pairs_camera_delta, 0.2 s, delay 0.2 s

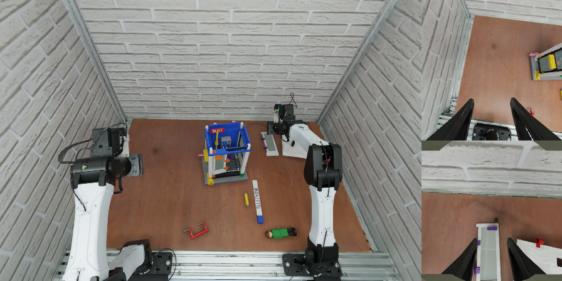R 330 -66 1094, -2 -4 100, 100 -3 2, 48. L -272 84 702, -8 8 99, 99 -10 8, 58. Camera 897, 1 -62 -78

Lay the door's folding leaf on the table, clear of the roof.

R: position x=-1 y=+7 z=+22 rotation rx=+0.1 ry=-1.4 rz=-0.2 grip=-1 | L: position x=+0 y=+0 z=+0 grip=-1
